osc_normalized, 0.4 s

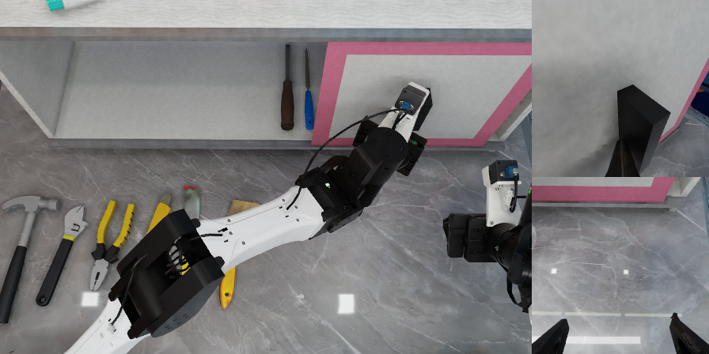R 262 -345 121, 57 0 -82, 0 -100 0, 92. L 429 -237 186, 81 -55 -21, -57 -82 0, 0. Camera -1 -9 879, 42 1 -91, 0 -100 -1

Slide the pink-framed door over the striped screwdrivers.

[0.000, 0.000, 0.000, 0.000, 0.000, 0.000, -0.94, -0.074, 0.217, -0.065, 0.030, 0.063, 0.026, 0.96]
